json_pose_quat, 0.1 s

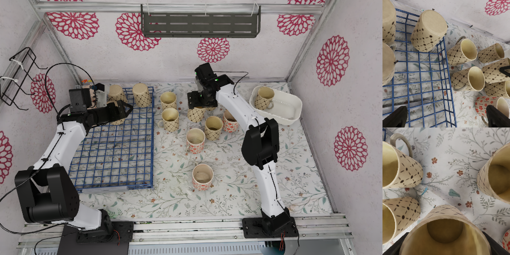R 494 -53 136, 36 26 -90, 21 -96 -19, 78. L 419 255 196, 63 -47 -62, -9 -84 54, 91. Camera -104 0 913, 52 -2 -85, -3 -100 1
{"right": {"position": [0.494, -0.053, 0.136], "rotation": [0.116, -0.970, -0.085, -0.196], "gripper": 0.078}, "left": {"position": [0.419, 0.255, 0.196], "rotation": [0.279, 0.900, 0.051, 0.332], "gripper": 0.091}}

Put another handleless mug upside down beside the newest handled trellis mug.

{"right": {"position": [0.484, -0.042, 0.199], "rotation": [0.222, -0.943, -0.053, -0.244], "gripper": 0.037}, "left": {"position": [0.404, 0.232, 0.194], "rotation": [0.353, 0.883, 0.078, 0.301], "gripper": 0.092}}
